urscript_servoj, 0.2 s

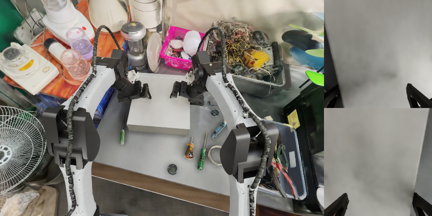R joints 15 134 125 -67 -19 20, 483 -46 102, 15 38 -91, -1 -92 -39, 93. L joints -3 129 116 -66 23 -7, 476 137 94, 14 -41 -90, 0 -91 41, 93. Camera 84 9 699, 50 4 -86, 9 -100 1
servoj([0.2568, 2.3341, 2.1864, -1.1624, -0.3371, 0.3410]) # right
rq_move(0) # right
servoj([-0.0515, 2.2564, 2.0214, -1.1578, 0.4100, -0.1196]) # left
rq_move(0) # left

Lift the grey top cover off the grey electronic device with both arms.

servoj([0.2773, 2.3244, 2.1923, -1.1293, -0.4319, 0.3398]) # right
servoj([-0.0722, 2.2517, 2.0447, -1.1558, 0.5231, -0.1159]) # left
